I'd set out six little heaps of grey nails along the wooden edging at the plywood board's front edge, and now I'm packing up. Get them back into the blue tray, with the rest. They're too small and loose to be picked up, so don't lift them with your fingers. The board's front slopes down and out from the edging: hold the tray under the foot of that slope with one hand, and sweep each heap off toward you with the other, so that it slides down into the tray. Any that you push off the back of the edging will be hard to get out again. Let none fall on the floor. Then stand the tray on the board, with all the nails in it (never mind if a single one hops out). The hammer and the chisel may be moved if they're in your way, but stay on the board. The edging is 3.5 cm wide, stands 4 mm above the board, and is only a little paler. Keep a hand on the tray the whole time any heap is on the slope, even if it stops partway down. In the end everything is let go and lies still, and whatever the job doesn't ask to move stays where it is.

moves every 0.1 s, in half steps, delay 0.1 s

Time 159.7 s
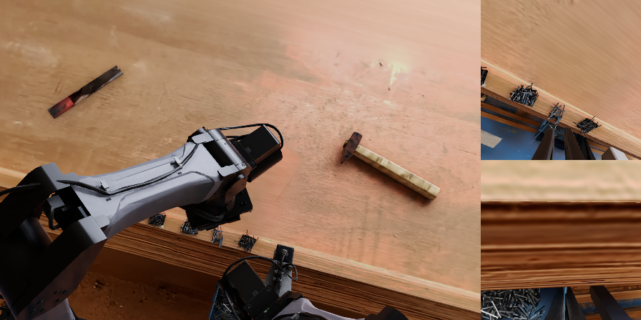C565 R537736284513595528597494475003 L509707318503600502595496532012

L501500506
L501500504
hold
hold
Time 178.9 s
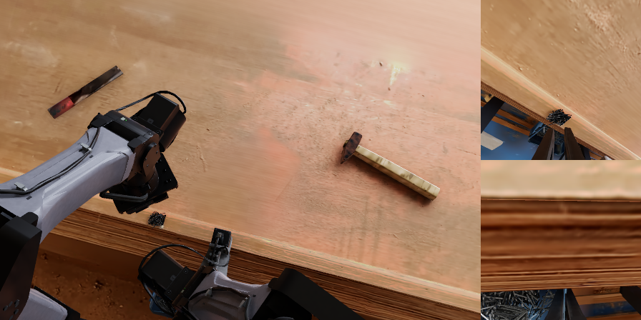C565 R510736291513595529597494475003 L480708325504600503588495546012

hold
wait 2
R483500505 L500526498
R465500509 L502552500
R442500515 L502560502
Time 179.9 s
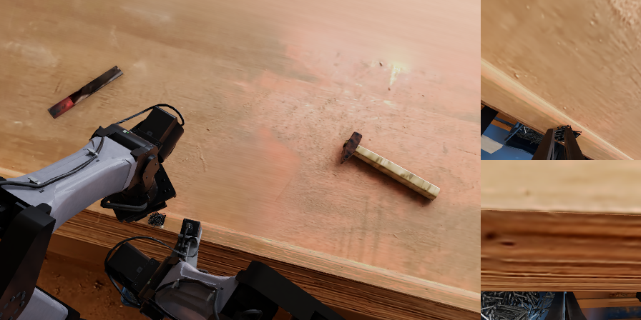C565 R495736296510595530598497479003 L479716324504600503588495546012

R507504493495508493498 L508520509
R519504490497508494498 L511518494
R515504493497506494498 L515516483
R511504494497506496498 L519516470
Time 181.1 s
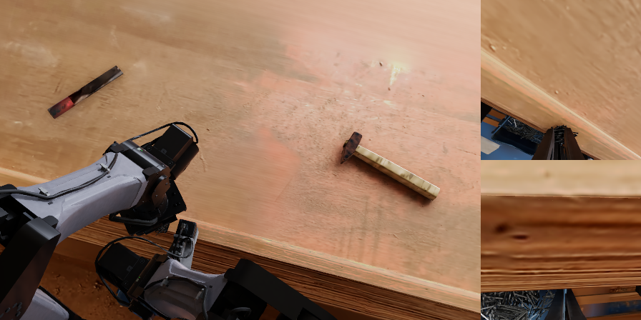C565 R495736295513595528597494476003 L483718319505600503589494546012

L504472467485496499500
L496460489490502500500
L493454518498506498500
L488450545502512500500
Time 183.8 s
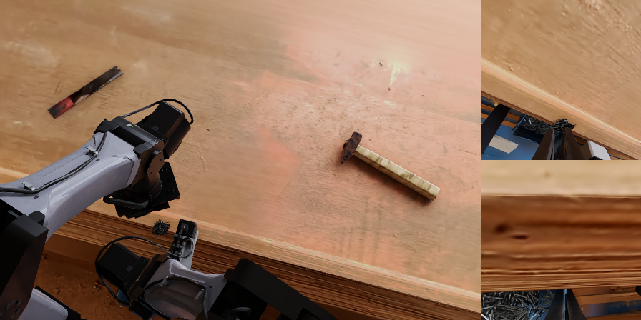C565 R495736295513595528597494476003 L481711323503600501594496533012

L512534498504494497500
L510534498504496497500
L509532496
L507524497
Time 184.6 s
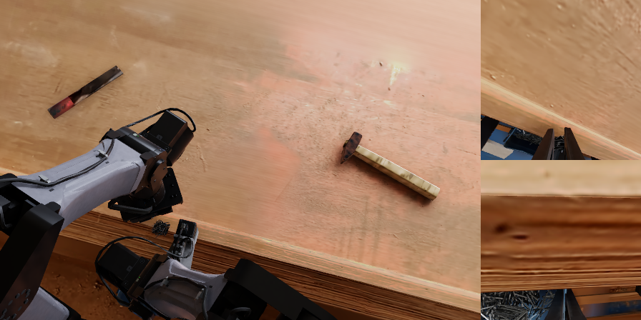C565 R495736295513595528597494476003 L482717323504600502594495534012

L505516495
L505514495
L505512493
L504512491
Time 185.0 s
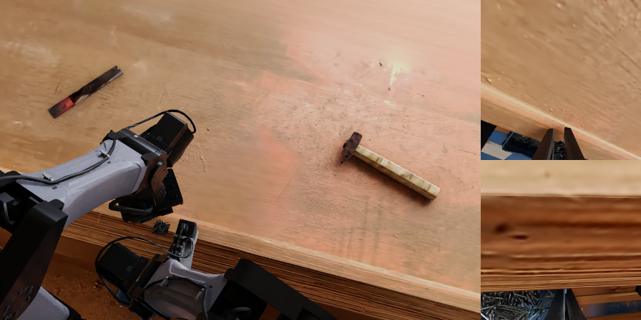C565 R495736295513595528597494476003 L482718323504600503594495534012

L503510493
L503508495
L500508492
L501508494
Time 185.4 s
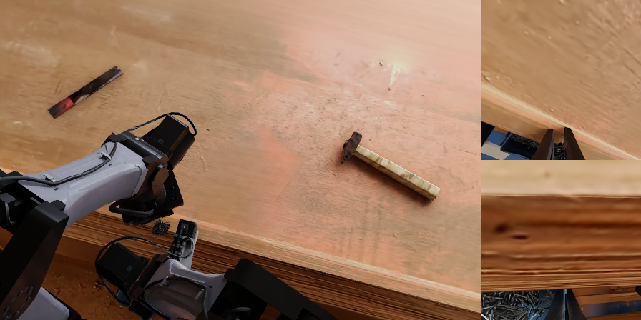C565 R495736295513595528597494476003 L482719323504600503593495536012

L501508494
L500508492
L500508492
L500508492
L501508494
L501508494
L500508492
L504502487
L505496483
L509496472
L513498463
L513498459495500497500
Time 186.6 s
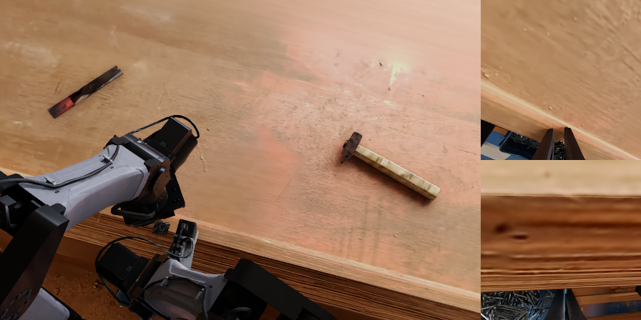C565 R495736295513595528597494476003 L483719322503600505594496535012

L508498458493498495500
L504498458489498496500
L500498455489498496500
L499498462489498496500
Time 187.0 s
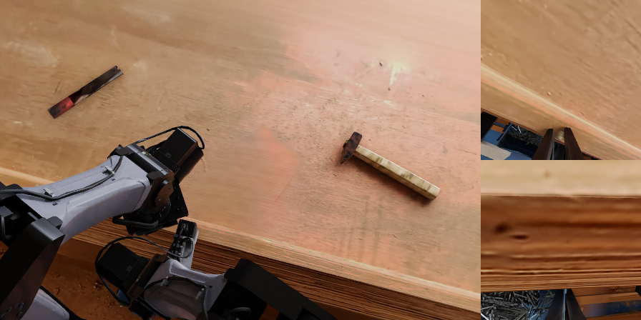C565 R495736295513595528597494476003 L484719319503600505594496535012

L497498464489498496500
L499478472489500496500
L497460474489500496500
L494450489491500498500
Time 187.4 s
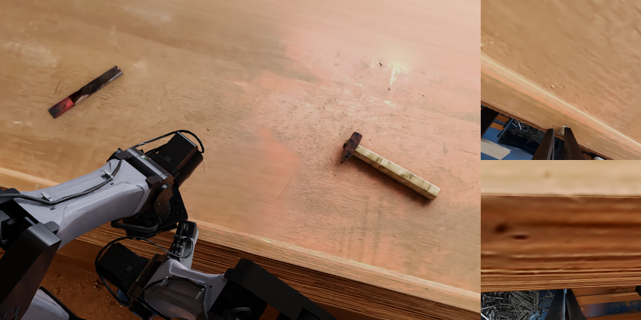C565 R495736295513595528597494476003 L483719316503600503593496536012

L494442511
L492438534501500496500
L485438541
L482444536501504496500
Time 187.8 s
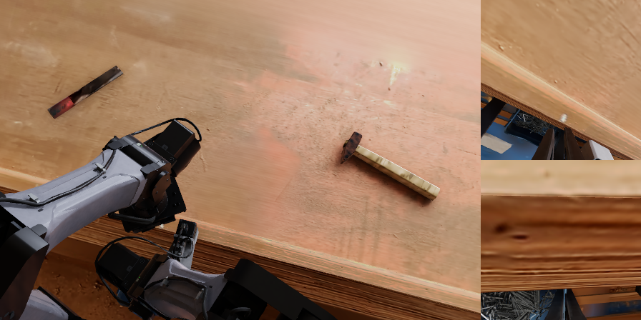C565 R495736295513595528597494476003 L483713318503600503593496537012

L483450530500508498500
L488466512498508498500
L494474503498508498500
L495484497496506499500
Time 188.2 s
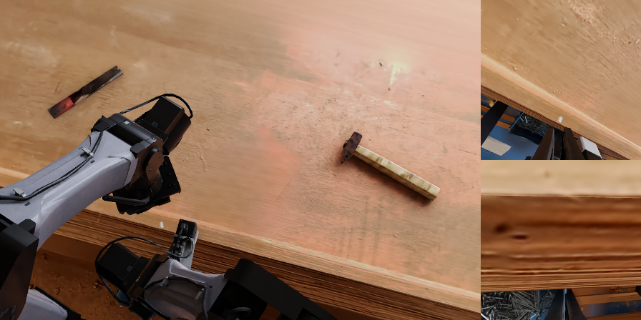C565 R495736295513595528597494476003 L481707325504600505592494538012

L497484496496506499500
L498484498
L498484500
L500488500
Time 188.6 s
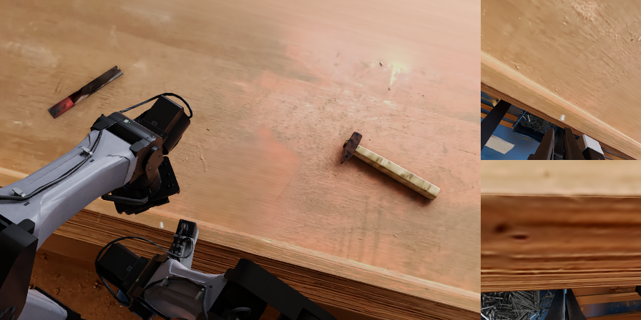C565 R495736295513595528597494476003 L480707324503600504593496536012

L502492498
L502494498
L502496500
L502496502
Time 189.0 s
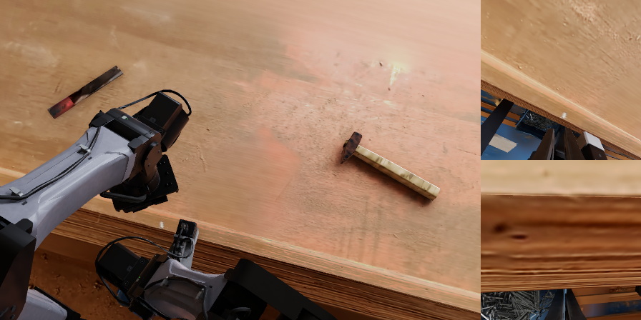C565 R495736295513595528597494476003 L480706324503600503594496535012

hold
hold
R514500487 L481486510
R528500476 L461474518
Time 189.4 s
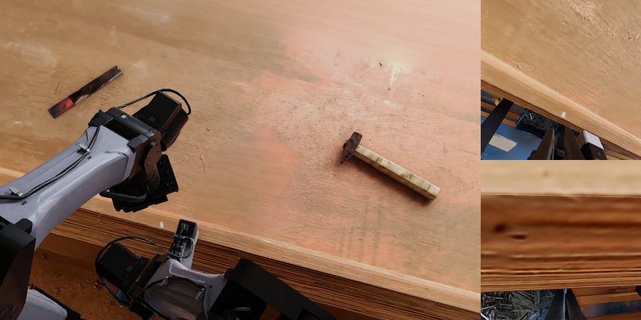C565 R495736294514595528597493476003 L480705324504600502594496535012

R547496460 L434456529
R549484456505500507498 L420444531
R546454451506500511498 L414440531
R540430452507502513498 L413440525500508502500
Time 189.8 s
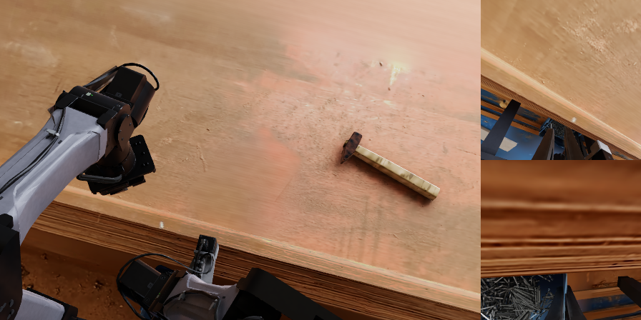C565 R507738286519595525596487477003 L469699331505600504592494539012

R515388483507504515498 L424450517498510500500
R505360505504506511498 L435456512496512501500
R511358539501506504498 L454470507496512501500
R518360562 L466480502494510501500
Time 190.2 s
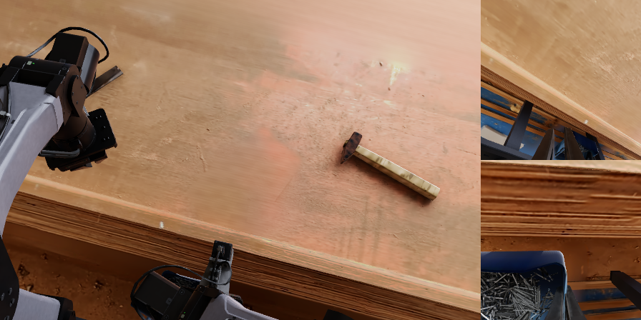C565 R510722284512595530597495477003 L456689336504600507592493539012

R532390594 L483498497492510501500
R541416608495496495498 L493506495492506500500
R541452620493492495498 L501510496494506499500
R535478630493490497498 L502510498
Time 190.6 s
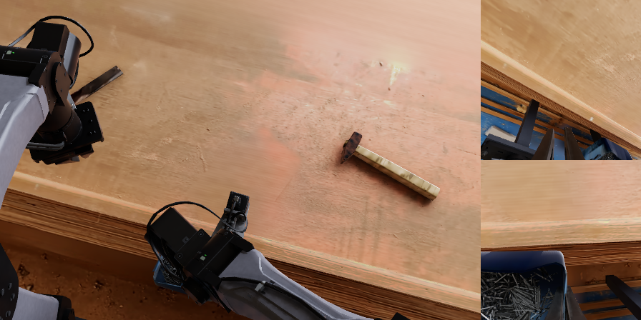C565 R515706300514594530596496471003 L453687336504600506593494536012

R526500636494486499498 L502510500
R521504641494486501498 L502510502
R511500642499486506498 L502510502
R505496644502488510498 L500506500
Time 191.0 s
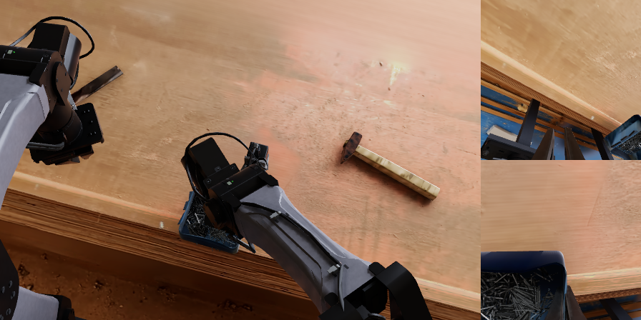C565 R523706318519595526595489471003 L453687336505600505593494535012

R502512618504488509498
R498532596504490509498
R490544563504490509498
R481544548506492511498
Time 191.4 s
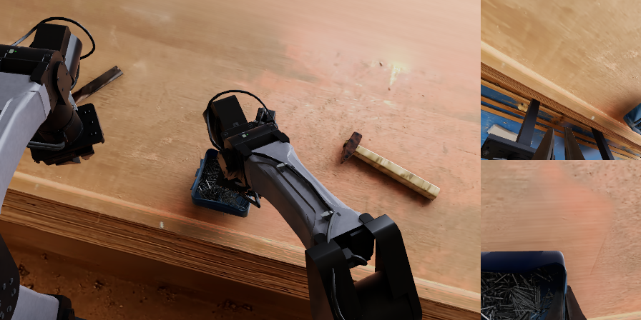C565 R528711336519595524596488473003 L453688336505600504594494535012

R476526543509494513498
R475518539510496512498
R479516530508496511514
R482514526506498509505
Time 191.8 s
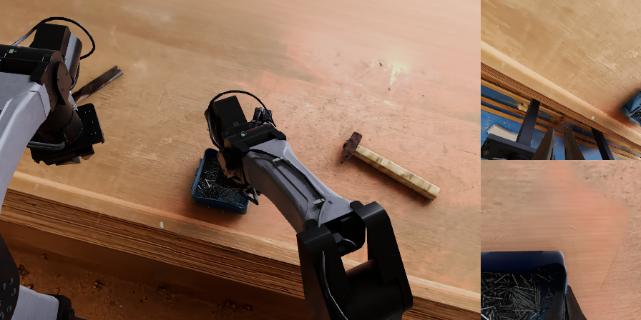C565 R527715339517595525596489475004 L453688336505600504594494535012

R486514521504498509507
R487514515501498508500
R486506511501498508516
R485498509500498508512
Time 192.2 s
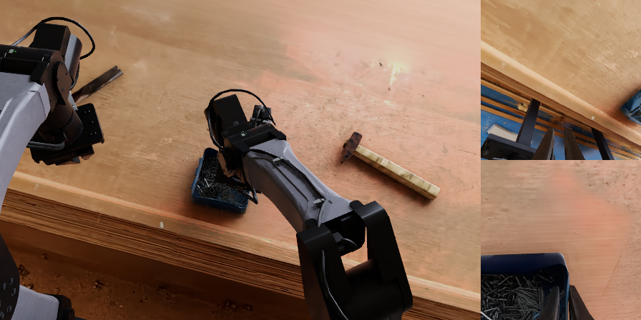C565 R526714340516595527596490475011 L453688336505600504594494535012

R484474499499498506514
R482448491501498506508
R479416484501498506508
R479386474
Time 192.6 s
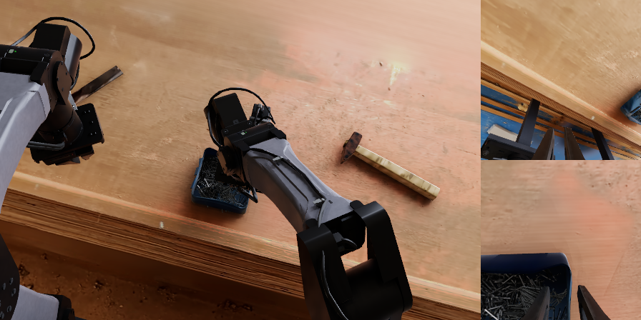C565 R526713340515595527597491476031 L453688336505600504593494535012

R476374470503500506500
R478378468503502506500
R488418470
R497454474496504503500
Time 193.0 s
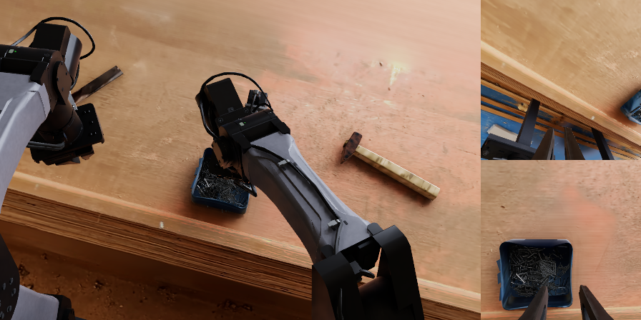C565 R522700339513595530597493477034 L453688336505600504593494535012

R502474479496504501500
R501476485
R498476490
R497474493501504504500
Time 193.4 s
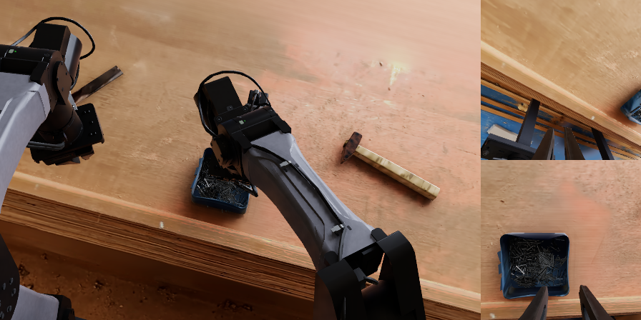C565 R523697336514595527597492477034 L453688336505600504593494535012

R495474497503504504500
R494476499503502506500
R496486499
R498496498
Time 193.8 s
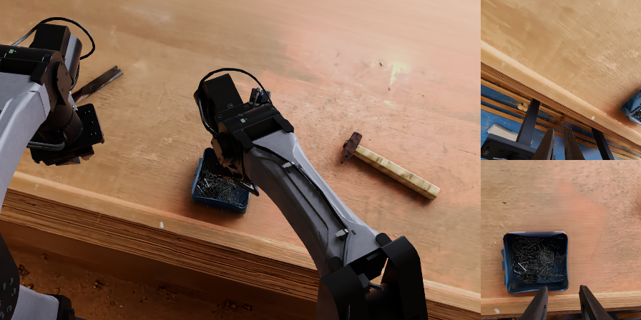C565 R523694336514595528597493476034 L453688336505600503593494535012

R498504500
R498506500
R498504502
R500504502
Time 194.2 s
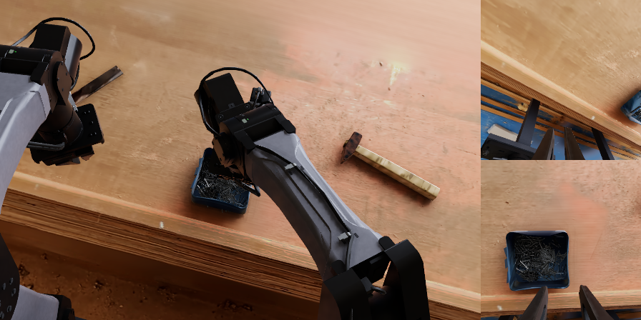C565 R522693335513595528597494476034 L453688336505600503593494535012

R500504502
R500504502
R500504502
R500504502
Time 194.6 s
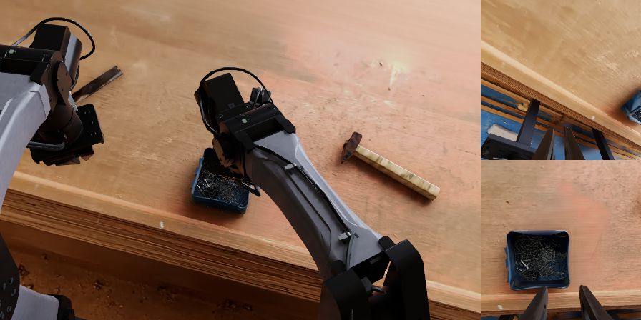C565 R522693335512595528597494476034 L453688336505600503593494535012

R500504502
R500504502
hold
hold
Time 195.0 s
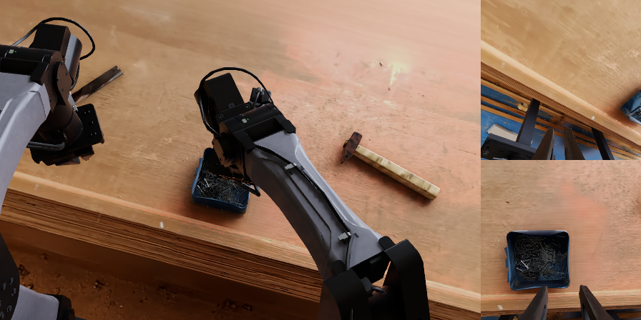C565 R522693335512595528597494476034 L453688336505600503593494535012

hold
hold
hold
hold
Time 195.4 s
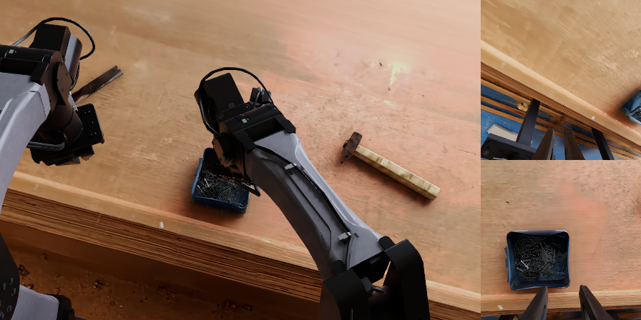C565 R522693335512595528597494476034 L453688336505600503593494535012

done
